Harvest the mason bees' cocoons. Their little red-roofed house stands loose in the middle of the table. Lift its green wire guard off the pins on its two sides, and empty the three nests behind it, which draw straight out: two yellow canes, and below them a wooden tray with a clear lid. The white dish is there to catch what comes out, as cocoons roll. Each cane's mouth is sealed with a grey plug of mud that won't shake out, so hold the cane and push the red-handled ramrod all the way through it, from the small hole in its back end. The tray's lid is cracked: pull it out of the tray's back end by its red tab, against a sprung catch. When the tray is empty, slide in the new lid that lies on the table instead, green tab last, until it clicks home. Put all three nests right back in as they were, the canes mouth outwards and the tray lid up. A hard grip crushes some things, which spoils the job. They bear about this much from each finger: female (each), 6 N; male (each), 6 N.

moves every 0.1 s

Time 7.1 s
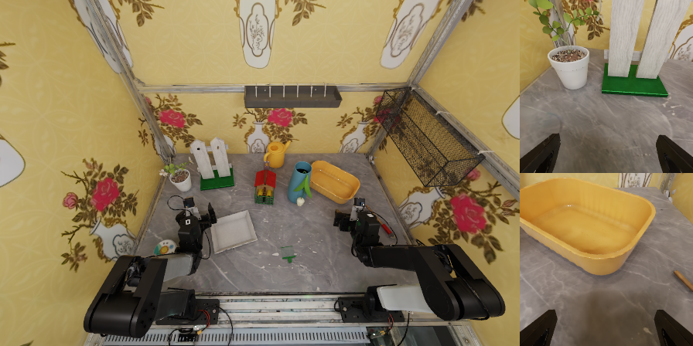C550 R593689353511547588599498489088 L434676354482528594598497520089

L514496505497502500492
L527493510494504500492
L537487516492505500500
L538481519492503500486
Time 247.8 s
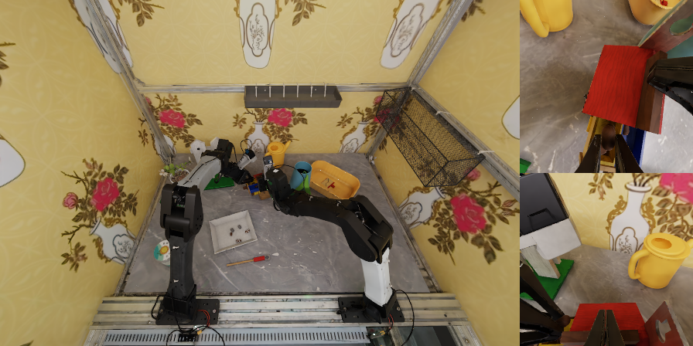C550 R502664390468532589594500534000 L489674386564575518555472422012

R506539490489499490500
R506538490489499490500
R506539490489499490500
R506539490489499490500
R506539490489499490500 L500500500500500501510
R506539490489499490500 L500500500500500501510
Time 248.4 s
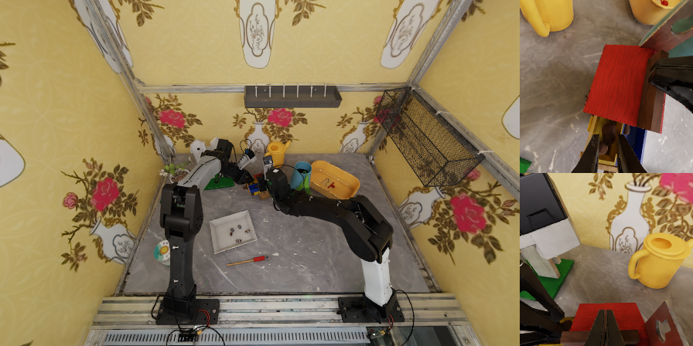C550 R502664390468532589594500534000 L488674386564575518555471422016

R506539490489499490500 L500500500500500501506
R507539490489499490500
R507539490489499490500
R506539490489499490500
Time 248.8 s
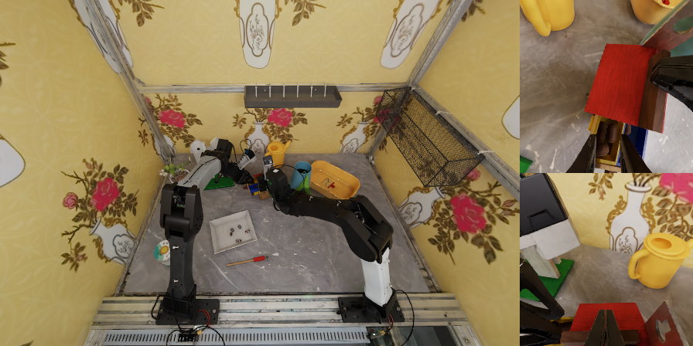C550 R502664390468532589594500534000 L488675386563575518556472422021

R506539490489499490500 L496486497500499501500
R506539490489499490500 L491473495499498501500
R506539490489499490500 L485472483496493505500
R506539490489499490500 L480472474494489508500
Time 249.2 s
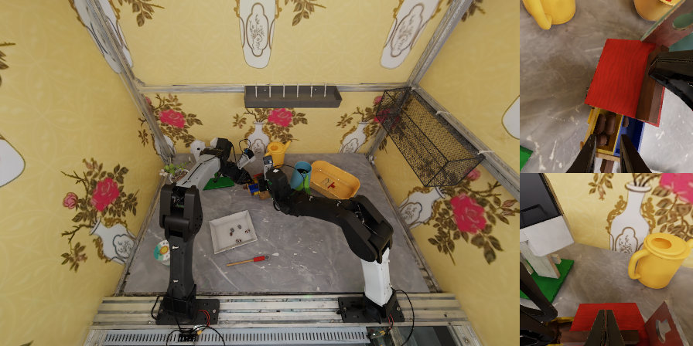C550 R502664390468532589594500534000 L486673384560578517559470425021

R506539490489499490500 L476481462492485510500
R506539490489499490500 L475486456491483511500
R506539490489499490500 L482489467494487509500
R506539490489499490500 L484494470495486509500
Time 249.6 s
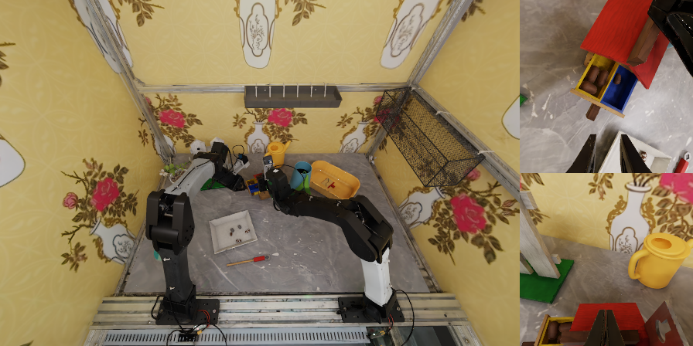C550 R502664390468532589594500534000 L479672373549585516572470437021

R506539490489499490500 L484500468494485509500
R506539490489499490500 L487500471495488508500
R506539490489499490500 L488496471496487508500
R506539490489499490500 L488496470496486509500
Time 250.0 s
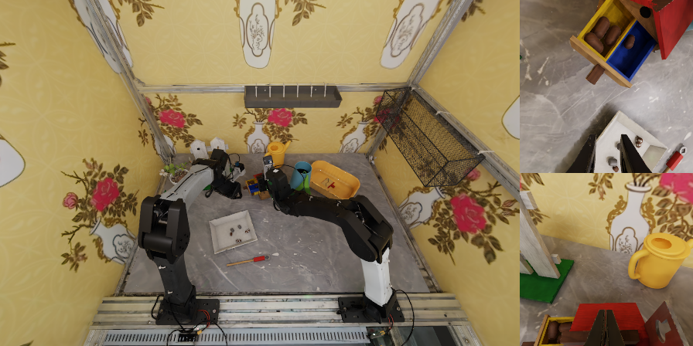C550 R502664390468532589594500534000 L475676363539591513582472449021

R506539490489499490500 L490497473497488508500
R506539490489499490500 L490498471496487509500
R506539490489499490500 L489500467495485510500
R506539490489499490500 L490499472496488508500
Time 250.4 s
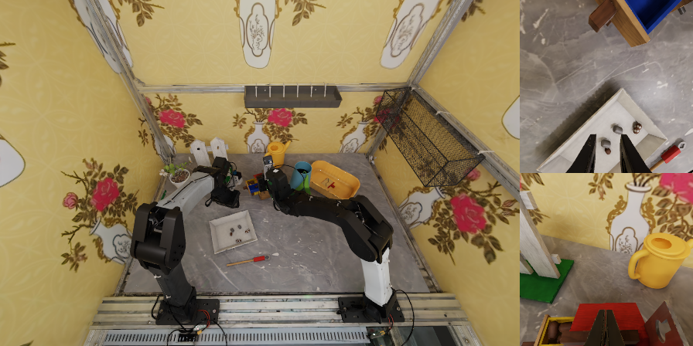C550 R502664390468532589594500534000 L472680354529595510589477461021

R507539490489499490500 L491500470496486509500
R507539490489499490500 L490501468495485510500
R506539490489499490500 L490506459493482513500
R506539490489499490500 L490506459493482514500
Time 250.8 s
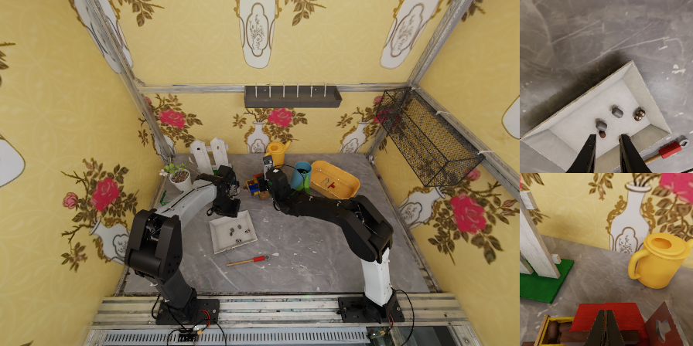C550 R502664390468532589594500534000 L471683344518598506595484475021

R506539490489499490500 L491502470496486511500
R506539490489499490500 L490503474496486510500
R506539490489499490500 L490504477497487510500
R506539490489499490500 L491505476496487510500
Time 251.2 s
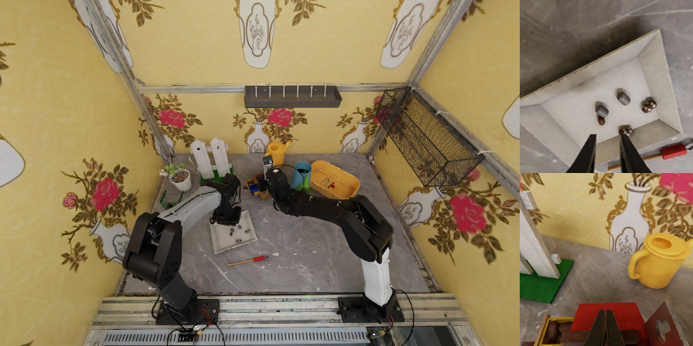C550 R502664390468532589594500534000 L470687337508600501599492487021

R506539490489499490500 L493501479497490508500
R506539490489499490500 L494501486499493506500
R506539490489499490500 L493502490500494505500
R506539490489499490500 L494504492500496504500
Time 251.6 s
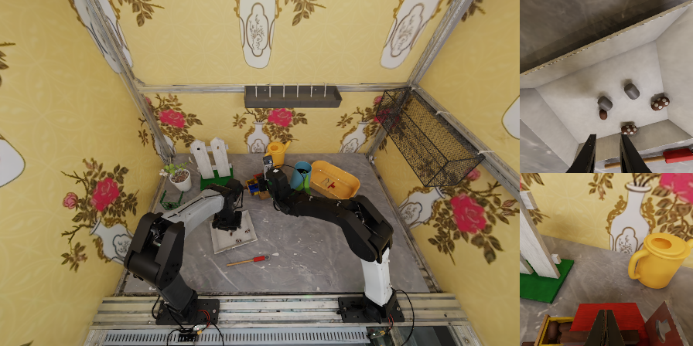C550 R502664390468532589594500534000 L469690333503600498600497494021

R506539490489499490500 L496504494501497503500
R506539490489499490500 L497504496501498503500
R506539490489499490500 L497505496501498503500
R506539490489499490500 L497506496500498503500
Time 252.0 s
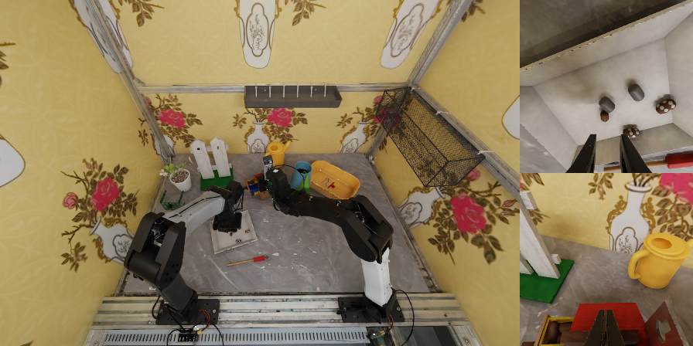C550 R502664390468532589594500534000 L468691332502600498600498496021

R506539490489499490500 L497505496
R506539490489499490500 L497504496
R506539490489499490500 L497502496
R506539490489499490500 L497501496
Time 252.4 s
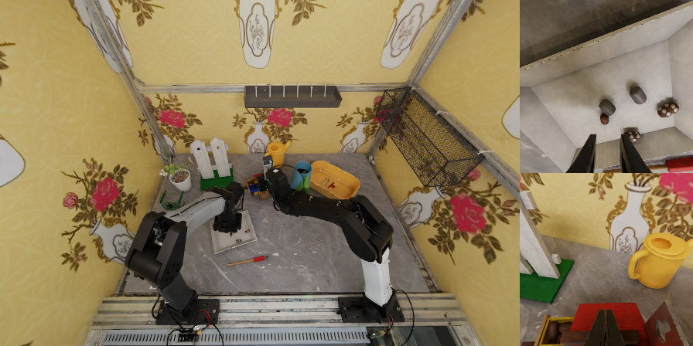C550 R502664390468532589594500534000 L469692332502600498600498498021

R507539490489499490500 L497501496
R506539490489499490500 L497501496
R506539490489499490500 L497501496
R506539490489499490500 L498500497
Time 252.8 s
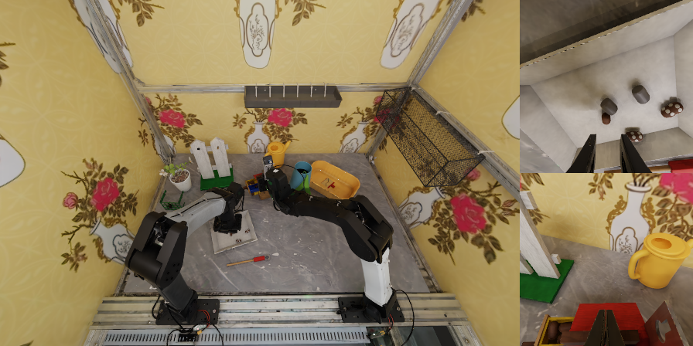C550 R502664390468532589594500534000 L468693332500600498600500498021

R507539490489499490500 L498499498
R506539490489499490500 L499498499
R506539490489499490500 L500498499
R506538490489499490500 L500498499
R506539490489499490500 L500498499
R506539490489499490500
R506539490489499490500
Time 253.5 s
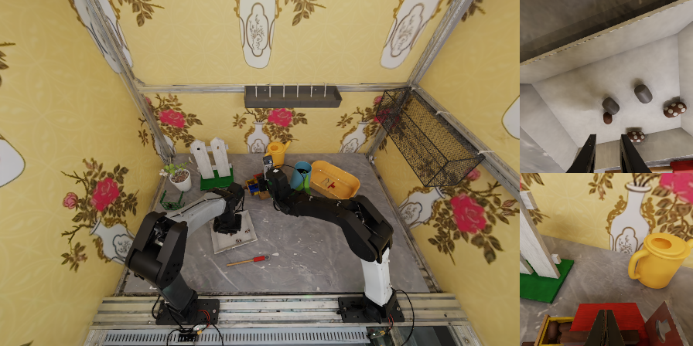C550 R502664390468532589594500534000 L468693331499600498600501498021

R506539490489499490500
R506539490489499490500
R506539490489499490500
R506538490489499490500
R506539490489499490500
R506539490489499490500
R506539490489499490500
R506539490489499490500
R506539490489499490500
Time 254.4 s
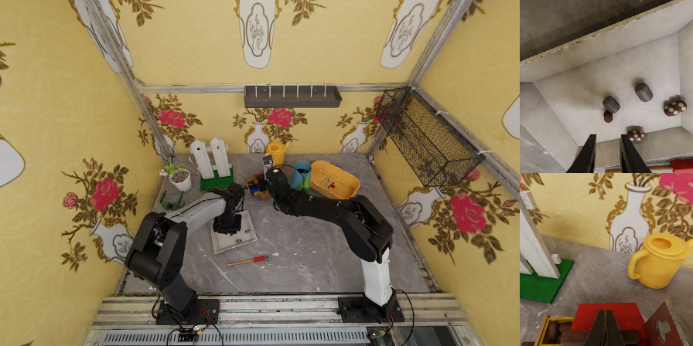C550 R502664390468532589594500534000 L468693331499600497600501498021

R507539490489499490500
R507539490489499490500
R506539490489499490500 L500505501503495499500
R506539490489499490500 L500510501506490499500
R506539490489499490500 L500510501506490500500
R506539490489499490500 L501511504505492500500
